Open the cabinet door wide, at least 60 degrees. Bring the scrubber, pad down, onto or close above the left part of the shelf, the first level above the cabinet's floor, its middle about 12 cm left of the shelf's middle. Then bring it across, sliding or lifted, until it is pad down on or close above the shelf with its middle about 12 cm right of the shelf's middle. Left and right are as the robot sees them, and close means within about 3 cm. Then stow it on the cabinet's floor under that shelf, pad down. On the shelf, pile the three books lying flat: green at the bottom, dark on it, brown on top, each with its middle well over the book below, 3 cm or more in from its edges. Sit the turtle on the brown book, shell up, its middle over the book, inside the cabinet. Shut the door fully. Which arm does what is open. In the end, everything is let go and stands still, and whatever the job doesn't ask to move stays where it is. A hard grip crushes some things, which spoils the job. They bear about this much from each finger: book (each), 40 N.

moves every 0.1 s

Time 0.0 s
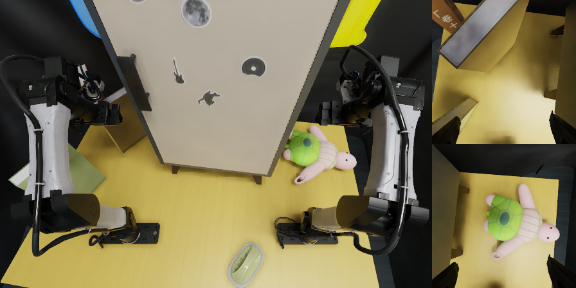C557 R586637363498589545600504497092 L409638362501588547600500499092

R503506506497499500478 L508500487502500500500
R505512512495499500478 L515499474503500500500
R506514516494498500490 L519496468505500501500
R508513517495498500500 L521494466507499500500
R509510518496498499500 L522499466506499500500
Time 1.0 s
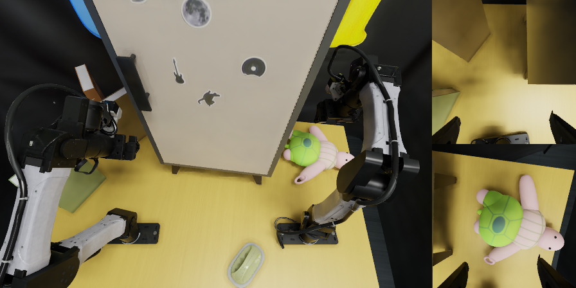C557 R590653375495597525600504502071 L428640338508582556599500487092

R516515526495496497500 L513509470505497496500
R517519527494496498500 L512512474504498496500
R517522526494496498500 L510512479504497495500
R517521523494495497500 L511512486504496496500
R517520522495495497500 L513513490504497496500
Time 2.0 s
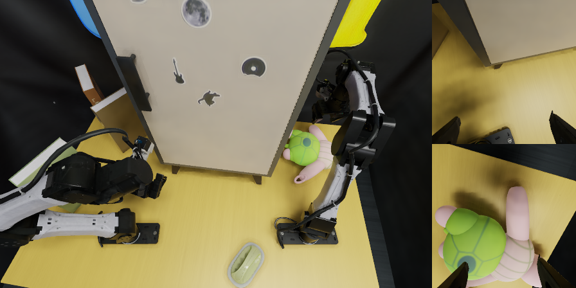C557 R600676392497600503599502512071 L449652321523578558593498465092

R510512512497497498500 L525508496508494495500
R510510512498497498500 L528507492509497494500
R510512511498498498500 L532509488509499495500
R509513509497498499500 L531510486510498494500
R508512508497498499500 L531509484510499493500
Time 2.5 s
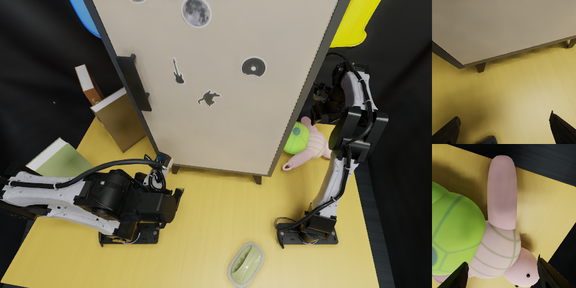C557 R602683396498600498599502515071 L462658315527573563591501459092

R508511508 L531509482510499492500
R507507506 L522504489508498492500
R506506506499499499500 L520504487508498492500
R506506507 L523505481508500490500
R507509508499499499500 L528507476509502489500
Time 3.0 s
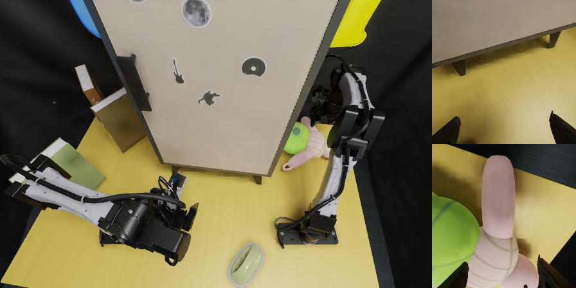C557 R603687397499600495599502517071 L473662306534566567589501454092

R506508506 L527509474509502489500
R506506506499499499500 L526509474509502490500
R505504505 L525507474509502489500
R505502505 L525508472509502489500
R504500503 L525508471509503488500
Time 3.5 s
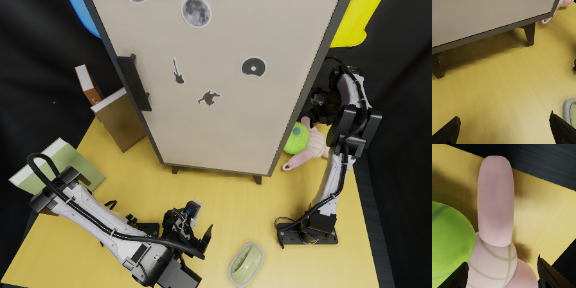C557 R604690398499600493598502518071 L483670294542556571585503448092

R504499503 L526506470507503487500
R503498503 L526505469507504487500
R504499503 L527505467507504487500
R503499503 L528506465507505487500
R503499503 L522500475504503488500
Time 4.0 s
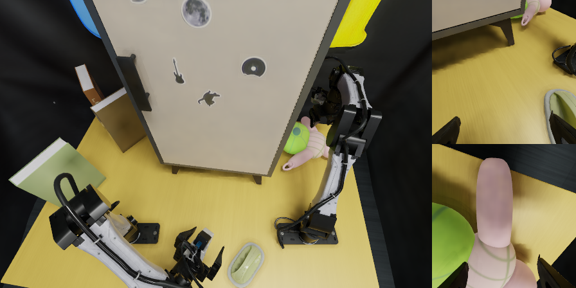C557 R604690398499600493598502518071 L492678282550545574581505442092

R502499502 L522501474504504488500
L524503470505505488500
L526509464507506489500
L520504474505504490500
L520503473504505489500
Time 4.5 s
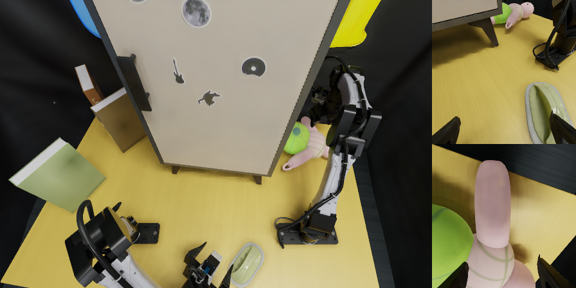C557 R605690399499600494598502518071 L499683273556536574578505438092

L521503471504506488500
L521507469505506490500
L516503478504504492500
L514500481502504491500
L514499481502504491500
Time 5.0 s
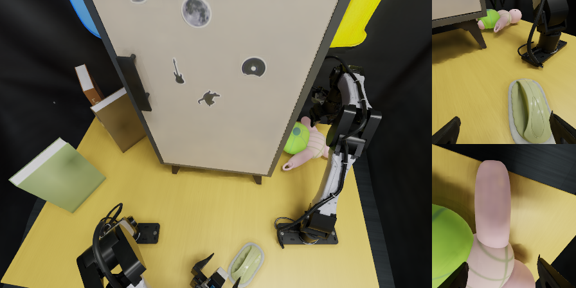C557 R605690399499600494598502518071 L504688265562529573575505434092

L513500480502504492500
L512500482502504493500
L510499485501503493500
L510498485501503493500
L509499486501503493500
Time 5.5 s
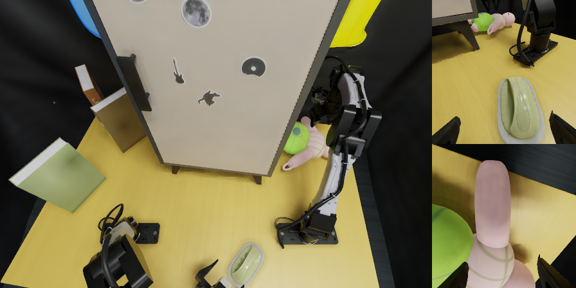C557 R605690399499600493598502518071 L507690261565525572573506432092

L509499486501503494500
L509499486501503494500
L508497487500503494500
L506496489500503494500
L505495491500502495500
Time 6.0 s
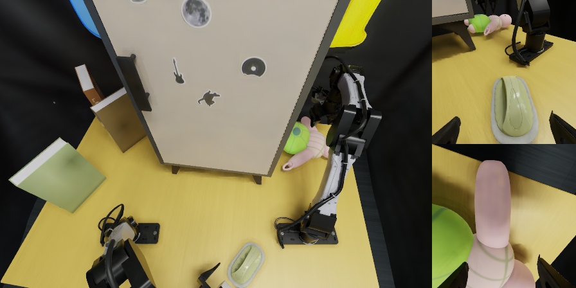C557 R605690399499600493598502518071 L508692260566523571572505431092

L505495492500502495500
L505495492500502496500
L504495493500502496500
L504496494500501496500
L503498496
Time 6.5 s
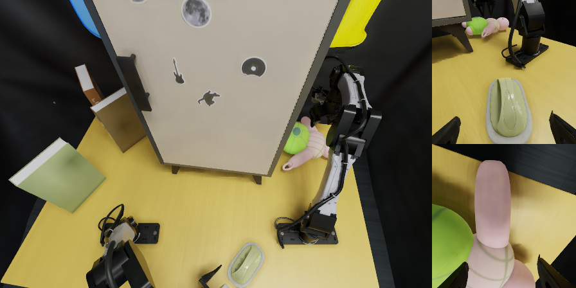C557 R605690399499600493598502518071 L509691258568521570571503430092

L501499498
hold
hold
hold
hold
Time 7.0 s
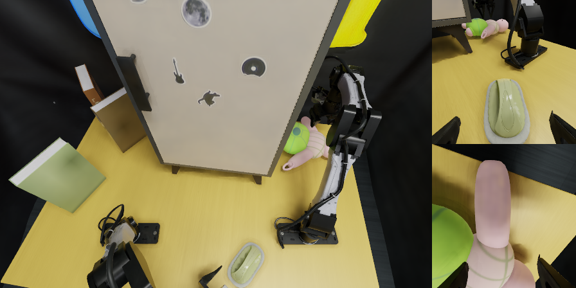C557 R605690399499600493598502518071 L510690257568520570571502430092

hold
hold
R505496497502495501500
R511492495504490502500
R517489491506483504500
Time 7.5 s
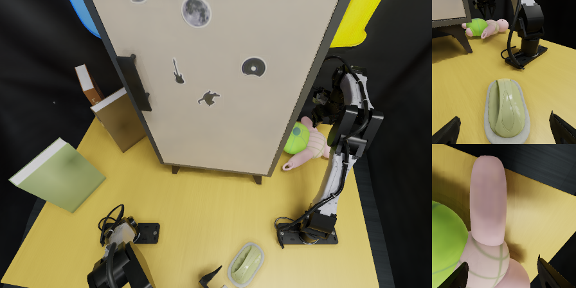C557 R608690398499600493598502522071 L510690258568520570571502430092

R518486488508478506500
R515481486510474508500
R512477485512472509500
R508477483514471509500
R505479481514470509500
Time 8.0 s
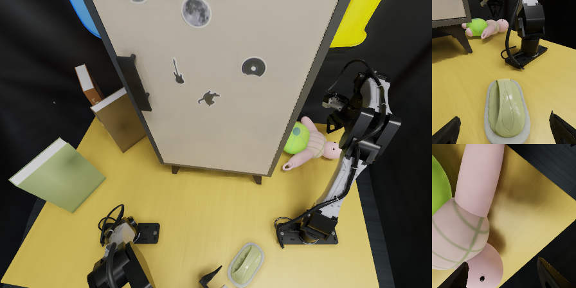C557 R617688390490599499587510547071 L510690258568520570571502430092

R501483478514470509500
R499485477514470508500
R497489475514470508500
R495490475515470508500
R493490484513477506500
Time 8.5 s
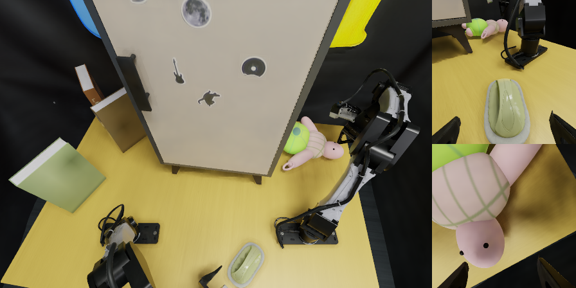C557 R621687379477597504567513573071 L510690258568520570571502430092

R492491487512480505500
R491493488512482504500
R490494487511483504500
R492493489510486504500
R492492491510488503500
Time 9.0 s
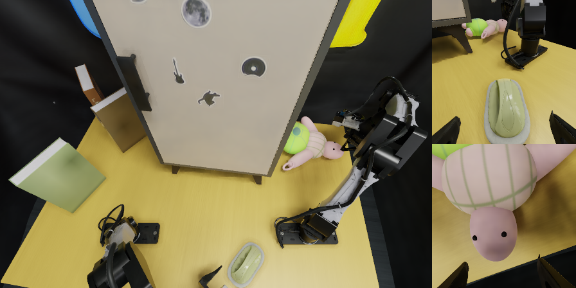C557 R620688373471595506551510586071 L510690258568520570571502430092

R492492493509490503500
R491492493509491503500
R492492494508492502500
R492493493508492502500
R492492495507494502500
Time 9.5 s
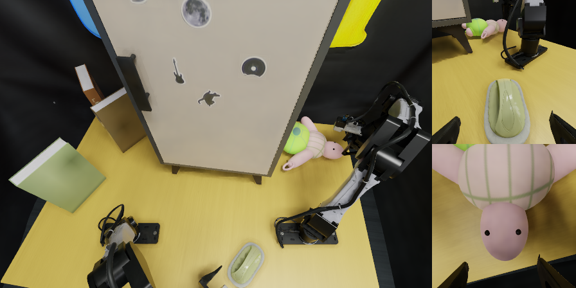C557 R620688369467594507542508591071 L510690258568520570571502430092

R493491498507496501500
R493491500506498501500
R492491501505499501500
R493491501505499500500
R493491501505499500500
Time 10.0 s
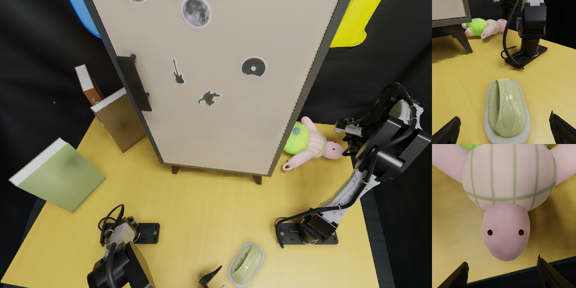C557 R619688369466594509539505592071 L510690258568520570571502430092

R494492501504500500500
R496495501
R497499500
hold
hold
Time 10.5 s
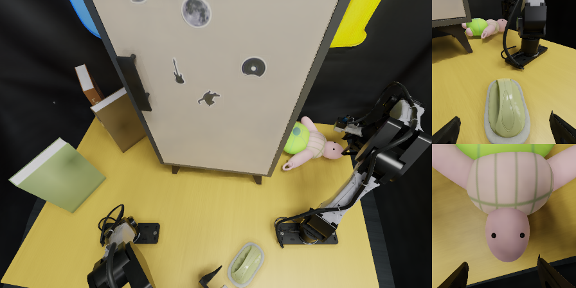C557 R618686368465593511539503592071 L510690258568520570571502430092

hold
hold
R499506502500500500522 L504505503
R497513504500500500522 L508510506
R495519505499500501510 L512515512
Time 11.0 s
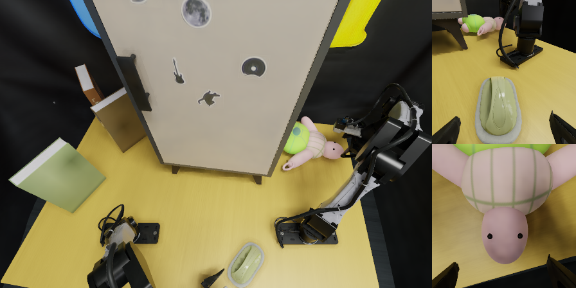C557 R619688369467593513539501592091 L512693255570521568570494429092

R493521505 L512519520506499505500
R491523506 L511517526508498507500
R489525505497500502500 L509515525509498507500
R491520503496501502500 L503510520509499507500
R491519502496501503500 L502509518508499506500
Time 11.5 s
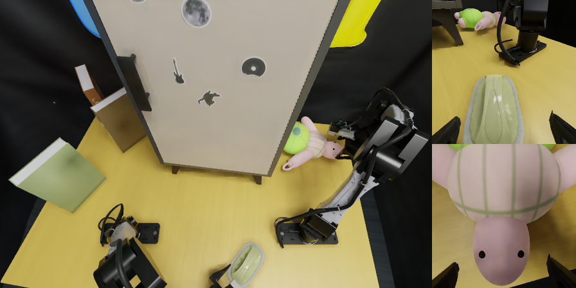C557 R617694371468594514539500592091 L517698259569522569571496430092

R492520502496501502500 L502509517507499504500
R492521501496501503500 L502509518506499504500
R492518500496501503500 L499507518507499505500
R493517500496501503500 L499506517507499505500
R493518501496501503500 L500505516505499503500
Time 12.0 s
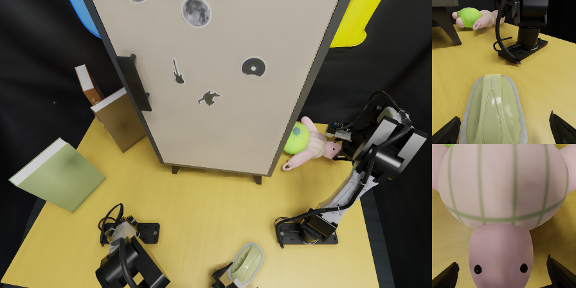C557 R616697372468594514539499592091 L518701261570522568570498429092

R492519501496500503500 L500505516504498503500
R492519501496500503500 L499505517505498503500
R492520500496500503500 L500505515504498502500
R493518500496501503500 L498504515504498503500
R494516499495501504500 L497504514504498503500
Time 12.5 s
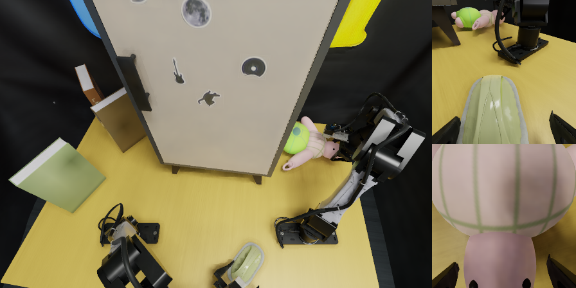C557 R615700372468594515539499592091 L519701262570521568570499429092

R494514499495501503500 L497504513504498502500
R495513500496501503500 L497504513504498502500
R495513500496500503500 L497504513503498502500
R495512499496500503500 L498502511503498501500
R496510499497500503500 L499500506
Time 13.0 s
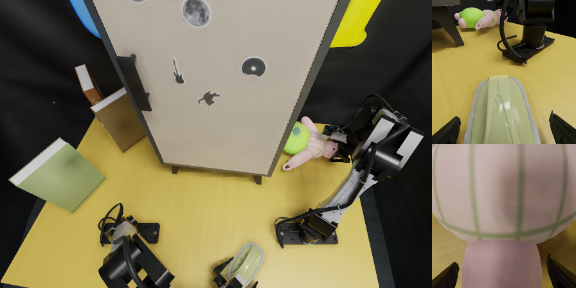C557 R614702372467593512539502592091 L519702265568521570571502430092

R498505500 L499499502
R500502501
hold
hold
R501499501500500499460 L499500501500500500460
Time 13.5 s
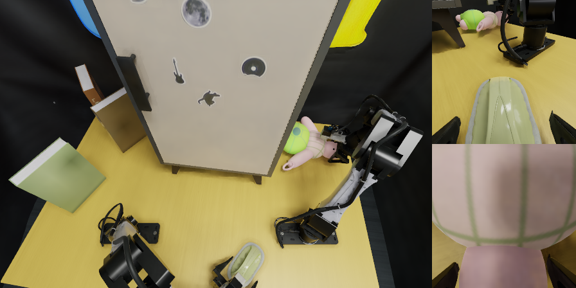C557 R613703372465593511539503592081 L519702265568520570572503430081

R501499501500500499460 L500500500499500500460
R501499501500500499460 L500500500499500500460
R501499500500500499460 L501499499499500500460
R501499500500500499460 L501499499499500500460
R501499500500500499460 L501503498497501501478
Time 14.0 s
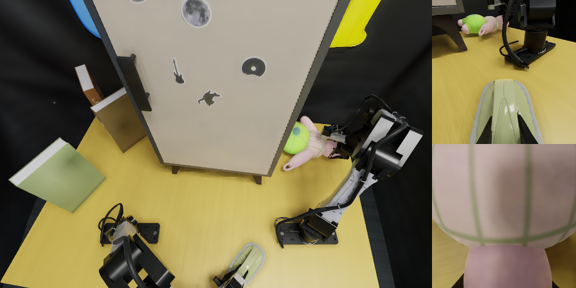C557 R613703372466593511539503592051 L518701266568517571572503431021

R501499500500500499460 L501504498496501502480
L500504498497501503480
L500504499497501503480
L500503499498501502490
L500503499498501502490
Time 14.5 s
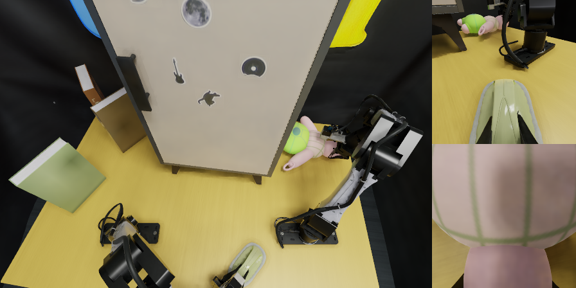C557 R613703372466593511539503592051 L519701266568518571572503430021

L500503499
L499503499
L499503499
L500503499
L500503499
